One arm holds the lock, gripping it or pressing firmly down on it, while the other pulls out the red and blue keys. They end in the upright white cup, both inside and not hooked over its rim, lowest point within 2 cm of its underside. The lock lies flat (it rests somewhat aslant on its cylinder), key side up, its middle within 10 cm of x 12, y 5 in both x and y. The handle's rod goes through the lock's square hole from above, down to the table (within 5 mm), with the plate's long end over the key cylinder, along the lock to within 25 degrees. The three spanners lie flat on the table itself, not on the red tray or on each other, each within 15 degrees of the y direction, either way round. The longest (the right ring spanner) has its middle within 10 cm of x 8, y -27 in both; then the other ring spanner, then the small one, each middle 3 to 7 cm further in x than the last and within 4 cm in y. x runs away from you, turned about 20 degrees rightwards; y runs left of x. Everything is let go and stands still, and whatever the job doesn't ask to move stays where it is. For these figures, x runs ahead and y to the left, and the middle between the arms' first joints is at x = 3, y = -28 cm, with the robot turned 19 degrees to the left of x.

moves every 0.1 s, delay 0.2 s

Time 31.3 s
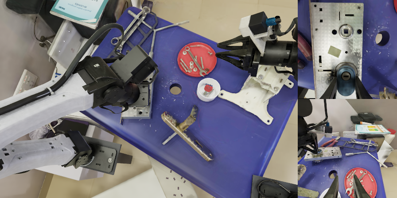C571 R530619323409527532535505594022 L474647298511597523599489496027

L493508493497500504529
L486515484492500507529
L491505488495500504523
L501490496499500499500
L506478504504499496500
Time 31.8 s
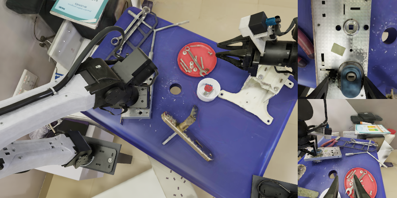C571 R530619323409527532535505594022 L471649296508598520600493496055

L508470509506499496500
L512461507506502500500
L512458502504504505500
L521465496505510508500
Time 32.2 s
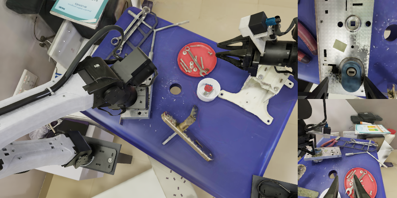C571 R530619323409527532535505594022 L471645295506598519600495495055

L528474493507514509500
L533481491507517510500
L533483491508518510500
L534484492509518510500
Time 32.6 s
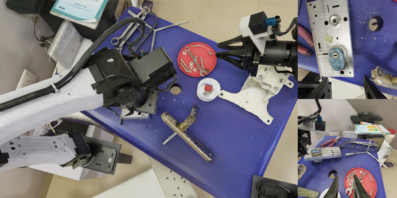C571 R530619323409527532535505594022 L477637292500598520598504480055

L533484491509519510500
L534484491509519510500
L535484491508519509500
L525487496507513506500
